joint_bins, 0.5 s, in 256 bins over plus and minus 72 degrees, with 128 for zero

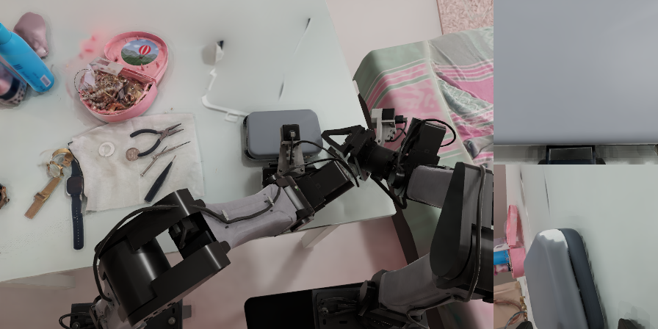R joints -19 98 30 13 -56 36, 331 -194 38, 58 67 -45, -25 -39 -89, 55. L joints -61 115 67 -19 -35 -54, 290 -91 20, 66 0 -75, -2 -100 -2, 27. Camera 29 1 792, 33 -2 -94, -5 -100 0

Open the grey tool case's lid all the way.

139 128 125 143 135 143 151 128 128 129 127 128 128 0
